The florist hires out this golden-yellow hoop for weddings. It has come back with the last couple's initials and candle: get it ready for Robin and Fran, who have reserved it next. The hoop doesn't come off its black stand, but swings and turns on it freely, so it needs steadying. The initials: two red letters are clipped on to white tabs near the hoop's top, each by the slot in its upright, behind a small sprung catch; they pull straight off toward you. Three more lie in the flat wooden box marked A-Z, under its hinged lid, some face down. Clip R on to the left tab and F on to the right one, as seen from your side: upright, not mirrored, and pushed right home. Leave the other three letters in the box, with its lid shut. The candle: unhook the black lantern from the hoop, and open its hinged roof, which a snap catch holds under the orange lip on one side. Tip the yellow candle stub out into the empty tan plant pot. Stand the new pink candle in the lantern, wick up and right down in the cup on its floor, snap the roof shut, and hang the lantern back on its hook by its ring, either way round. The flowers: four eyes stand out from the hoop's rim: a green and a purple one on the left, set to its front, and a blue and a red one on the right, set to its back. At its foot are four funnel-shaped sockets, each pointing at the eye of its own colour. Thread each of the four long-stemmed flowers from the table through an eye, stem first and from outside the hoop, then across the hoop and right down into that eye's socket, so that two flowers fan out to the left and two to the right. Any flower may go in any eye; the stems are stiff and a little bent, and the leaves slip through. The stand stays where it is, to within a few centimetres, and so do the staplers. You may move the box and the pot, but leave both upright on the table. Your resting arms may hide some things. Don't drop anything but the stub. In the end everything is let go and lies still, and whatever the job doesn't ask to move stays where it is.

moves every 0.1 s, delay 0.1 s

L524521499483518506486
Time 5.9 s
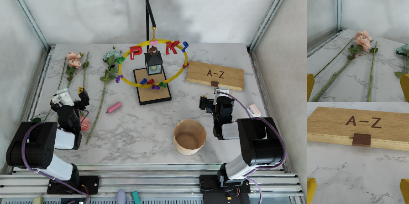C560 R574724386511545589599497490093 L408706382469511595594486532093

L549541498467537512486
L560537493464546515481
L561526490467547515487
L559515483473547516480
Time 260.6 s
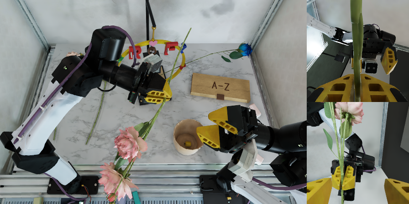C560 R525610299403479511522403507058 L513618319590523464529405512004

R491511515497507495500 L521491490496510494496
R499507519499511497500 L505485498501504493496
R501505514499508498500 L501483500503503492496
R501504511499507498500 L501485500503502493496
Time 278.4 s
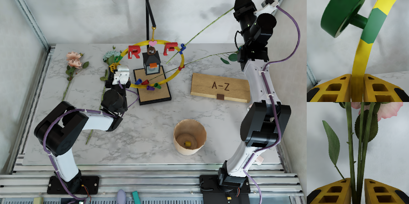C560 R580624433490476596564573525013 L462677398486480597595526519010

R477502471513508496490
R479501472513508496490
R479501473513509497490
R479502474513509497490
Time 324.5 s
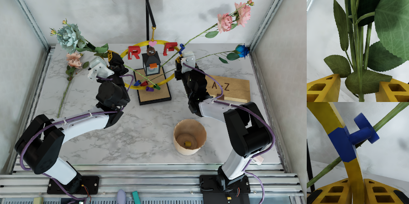C560 R530681412480502598597488520011 L456653390464480591580443519035

R502498500 L501491466504497498500
R502498500 L506510462496500508507
R502498500 L507529464488503519507
R502498500 L482545481480504528500
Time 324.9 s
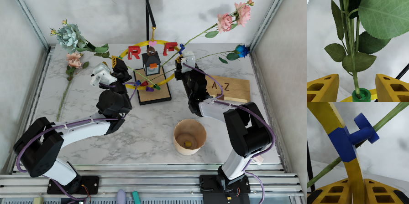C560 R530681412480502598597488521011 L460655382470479593583447515040

R502498500 L463554495475504535500
R502498500 L450562510468507535500
R502498500 L448570521462509533500
R502498500 L451574524455512526500
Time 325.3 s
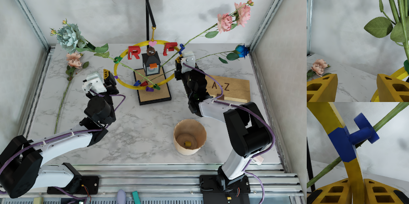C560 R530681412479502598597488521011 L449666379475490596594473521042

R502498500 L453578522450513518500
R502498500 L455568517448512509500
R502498500 L456550513450510502500
R502498500 L459542511451509499500
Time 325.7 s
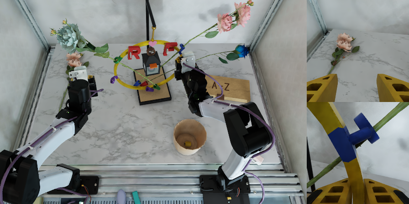C560 R530681412479502598597488521011 L426687388478534591597506521042

R502498500 L459543508451510499500
R502498500 L461544506452512498500
R502498500 L462541505455514498500
R502498500 L464542507458517497500
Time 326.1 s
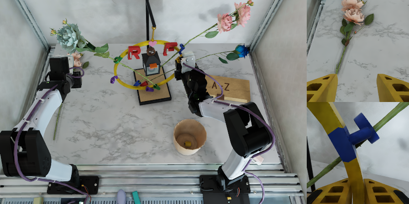C560 R530681412479502598597488521011 L409697395483572567599511513042

R502498500 L466544508461519496500
R502498500 L466549515468517496500
R502498500 L466553519473514496500
R502498500 L478554513479511496500
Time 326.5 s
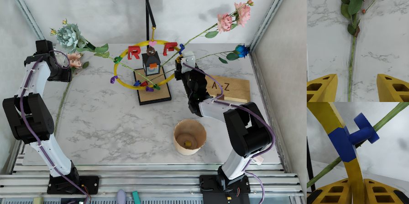C560 R530681412479502598597488521011 L397707402492590542600509498042

R502498500 L490552507483508496500
R502498500 L499534499488506498500
R502498500 L500517498493504499500
R502498500 L498505499497503500500
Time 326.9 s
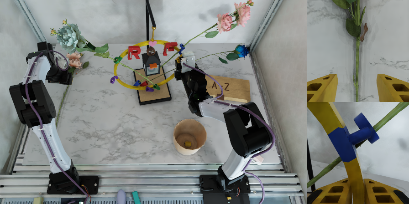C560 R530681412479502598597488521011 L392724406499597525599503490042

R502498500 L498501501
R502498500 L498502501
R502498500 L498502501
R502498500 L498504500
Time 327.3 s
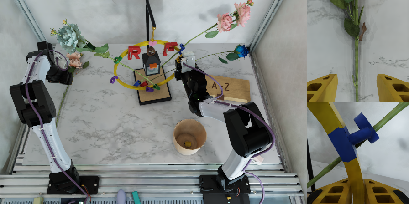C560 R530681412479502598597488521011 L392723406500597524599503488042

R502498500 L498506498
R502498500 L499506498
R502498500 L498503499
R502498500
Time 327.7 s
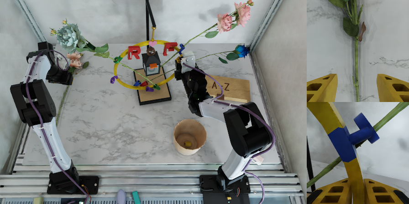C560 R530681412479502598597488521011 L392725406501597523599503487042

R502498500
R502498500
R502498500
R502498500
R502498500
R502498500
R502498500
R502499500
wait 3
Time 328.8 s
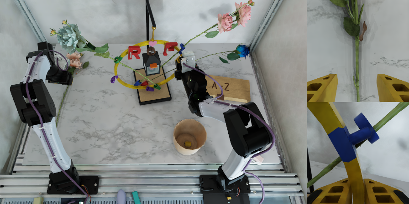C560 R531681412480502598597487520011 L392725406500597523599503487042

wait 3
L499502501
L499505501
L499507501499499500500
L499510501498499500495
L499511501498499500495
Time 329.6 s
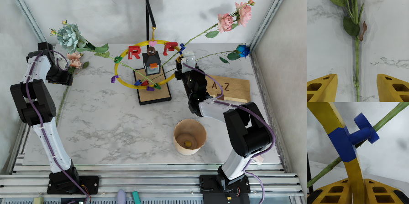C560 R531681412481501598597487519011 L392726406501598522599502487041

L499510502
L499508502499498500500
L498508503
L498508503
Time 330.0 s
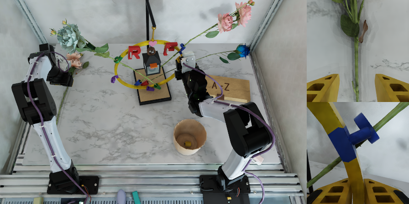C560 R531681412481501598597487519011 L392729406501598520599502487037

L499509503499498500495
L498509504499498500495
L498508504
L499508502
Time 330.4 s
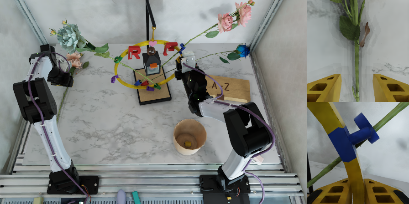C560 R531681412481501598597487519011 L392731407501598519599501487033

L499508502499498500500
L499508502
L499510502
L500510502498498500500
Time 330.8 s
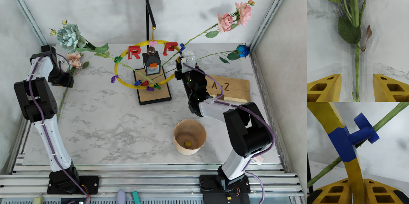C560 R531681412481501598597487519011 L392733407502598517599501487033

L500508503
L500509503
L500509501
L500507501
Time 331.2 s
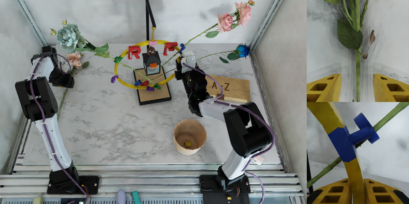C560 R531681412481501598597487519011 L391735408502599516599500487033

L501510501498498500500
L501512500
L500510501
L501506501
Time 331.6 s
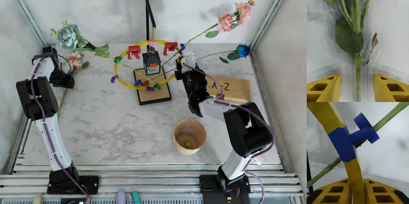C560 R531681412481501598597487519011 L391737408502599515599500487033

L501506500
L501506500
L501506500
L501506500
L501506499
L501506499
L500506499
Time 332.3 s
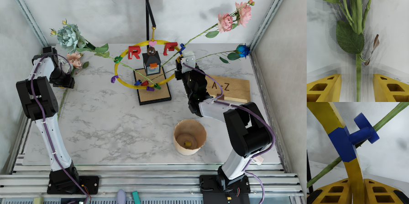C560 R531681412481501598597487519011 L391737408502599515599500488033

L500506499
L500500500500500500500
hold
L500499500
L500498500
L500497500
L500496499
L501495500
L501495499
L501495499
L500495499500500500467
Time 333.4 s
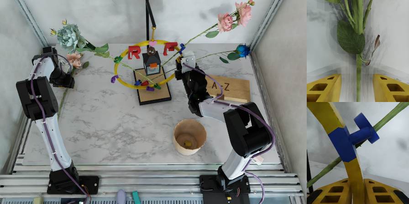C560 R531681412481501598597487519011 L391737408502599515599499489033

L500495499500500500467
L501495499500500500489
L501494500
L501495500
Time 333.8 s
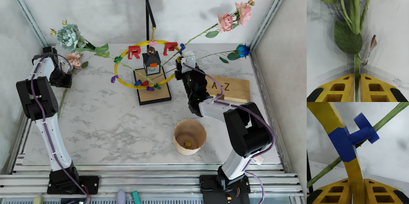C560 R531681412481501598597487519011 L391737408502599515599500489005

L500495500
L502486493497500499496
L504477486494500498496
L502462494498500499496
L500452504503500500496
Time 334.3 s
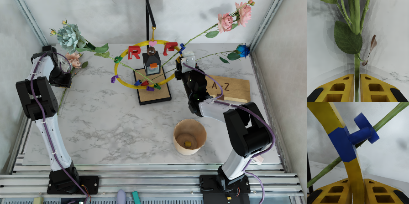C560 R531681412481501598597487519011 L391735407502599513599499489005

L500461505504500500496
L500474502
L502487496
L502489496
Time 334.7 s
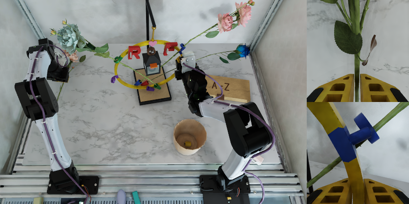C560 R531681412481501598597487519011 L391726409502599515599500490005

L502488499
L502488500
L501488501
L500489501
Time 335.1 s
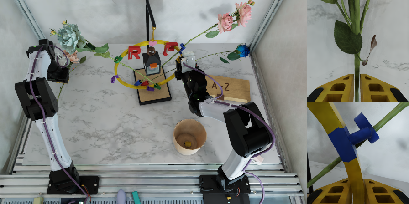C560 R531681412481501598597487519011 L391726408502599513599499490005

L500489502
L501491501
L501491501
L501492501
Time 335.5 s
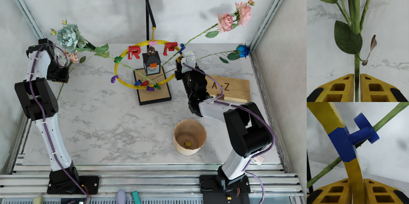C560 R531681412481501598597487519011 L391725408502599514599500490005

L500496501
hold
L501503500
L501503500
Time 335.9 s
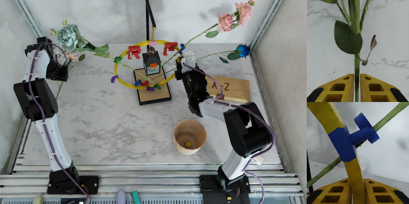C560 R531681412481501598597487519011 L391723408501599516599500490005

L501503500
L501503500
L501503500
L500503500
L500502500
L501502500
L501502500
L501502500
L500502500
L505479500510490498496
L510456501520479496496
L514435492526474496496
L513418494533473497496
L513419491534475497496
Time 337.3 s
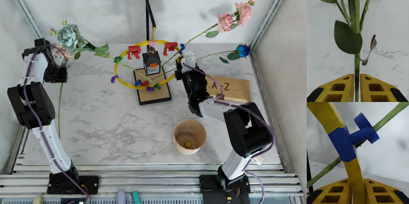C560 R531681412481501598597487519011 L394714402501597526600498507005

L513429487532477496496
L510439484530477495496
L508443482529478495496
L504441480530478496496
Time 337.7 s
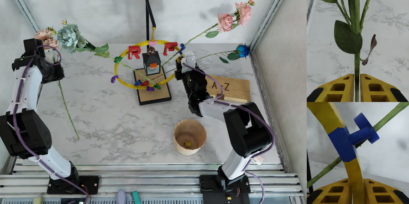C560 R531681412481501598597487519011 L399691392495585552596489527005

L501439479531477496496
L496437478533477497496
L493438478533477497496
L489439479534477496496
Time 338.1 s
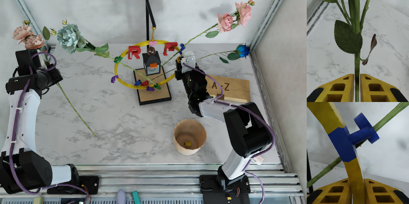C560 R531681412481501598597487519011 L403674381489569571588474539005

L487438480534477496496
L484438482535477496496
L482437483536477496496
L479437487538476495496
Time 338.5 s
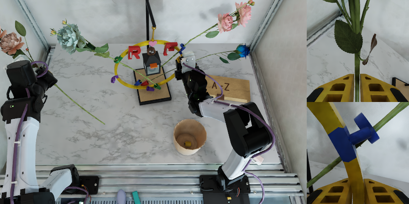C560 R531681412481501598597487519011 L402658371477547585578456545005

L477435489540476495496
L480446498536480496496
L482456505531483497496
L486470516523487498496
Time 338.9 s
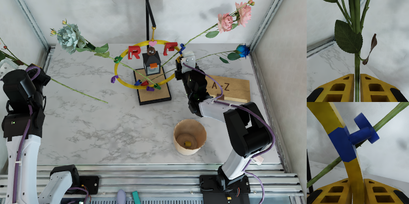C560 R531681412481501598597487519011 L399645368464522591568439542005

L488478524516490499496
L489486529511492500496
L490493531507494500496
L492491521507495501496
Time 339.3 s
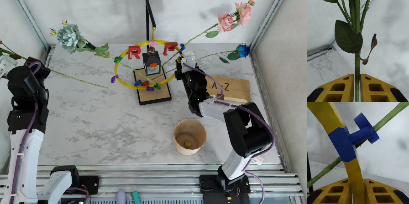C560 R531681412481501598597487519011 L398644374460515590564434540005

L494484510508495501496
L495475502511495502496
L494476501510495502496
L494477501509496502496
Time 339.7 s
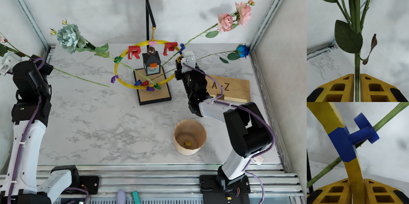C560 R531681412481501598597487519011 L398647378459518590564435542005

L494478501509496502496
L495480501508496502496
L496483501507497501496
L498487501505498501496
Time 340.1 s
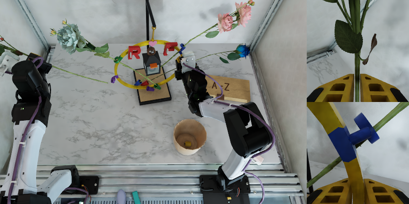C560 R531681412481501598597487519011 L396644378456513589563434540005

L499493501
L500498502
L501502501
L501503501
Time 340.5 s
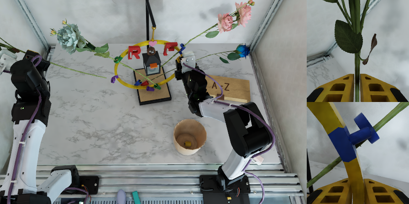C560 R531681412481501598597487519011 L396641378455509589563432539005

L501502500
L501502500
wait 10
L503506504498502500496
L505509508497503500496
L505509508496503500496
L506510509496503500496
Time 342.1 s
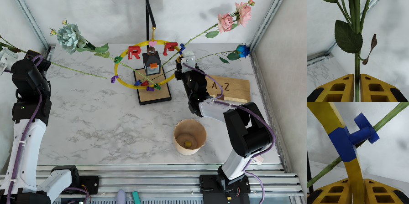C560 R531681412481501598597487519011 L396641379455509589563432539005

L507508509497503500496
L507506508498503500496
L507505508498503500496
L506503508498502500496
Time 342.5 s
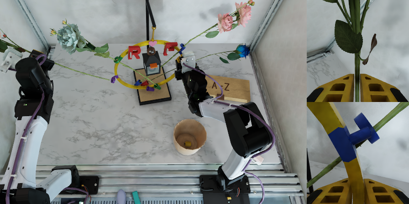C560 R531681412481501598597487519011 L398644382457512589563434540005

L506503509498503500496
L505503507
L503503504
L502501502
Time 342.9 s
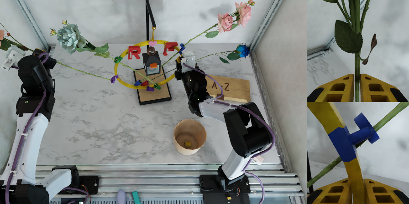C560 R531681412481501598597487519011 L399645384459514590564434540005

L502501502
L502501502
L502502502
L501502501
L501501501
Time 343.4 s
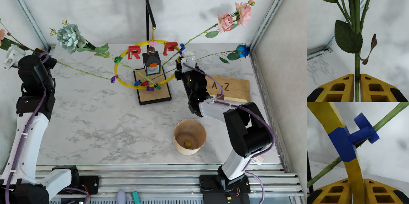C560 R531681412481501598597487519011 L400645384459514590564434539005

hold
hold
hold
hold
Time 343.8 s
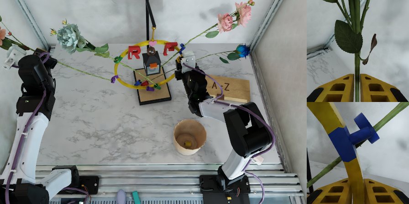C560 R531681412481501598597487519011 L400645384460515590565434539005

hold
L500500501
L501500503
L501500504
L502499504
L503499504500500500496
